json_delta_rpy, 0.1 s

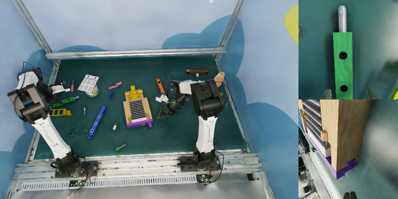R 253 -121 45, -35 71 -62, 23 -57 -79, 0. L 392 462 52, 8 -25 -96, -92 -38 2, 39. Camera -196 -40 946, 54 -3 -84, -5 -100 0

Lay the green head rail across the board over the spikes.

{"left": {"position": {"x": 1.1, "y": -0.6, "z": -2.9}, "grip": 0.44}}
